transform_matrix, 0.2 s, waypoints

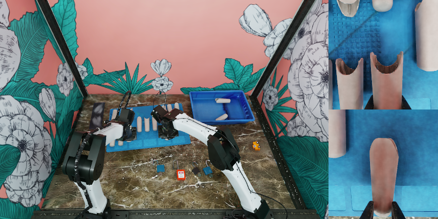R 396 37 42, 26 3 -96, 8 -100 -1, 21. L 396 246 37, 40 2 -92, 7 -100 1, 27. Camera -119 64 891, 64 -1 -77, -1 -100 1
right matrix: 0.961 0.083 0.262 0.396 0.077 -0.996 0.033 0.037 0.264 -0.011 -0.964 0.042; gripper: 0.021
left matrix: 0.914 0.065 0.400 0.396 0.062 -0.998 0.021 0.246 0.400 0.005 -0.916 0.037; gripper: 0.027

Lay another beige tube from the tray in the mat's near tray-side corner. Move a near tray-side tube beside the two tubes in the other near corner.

right matrix: 0.975 0.082 0.207 0.390 0.081 -0.997 0.015 0.031 0.207 0.002 -0.978 0.030; gripper: 0.008
left matrix: 0.942 0.063 0.328 0.385 0.054 -0.998 0.038 0.247 0.330 -0.018 -0.944 0.013; gripper: 0.008
